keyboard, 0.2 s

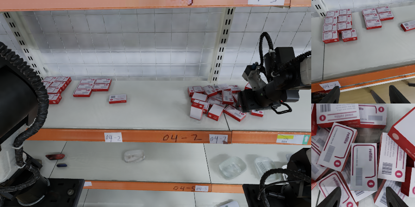R 304 441 468, -8 84 53, 99 1 14, 63. L -406 336 360, 17 65 74, 98 -1 -21, 68. Camera 473, -2 67 74, 100 3 0

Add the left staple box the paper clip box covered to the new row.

R> a1 x1
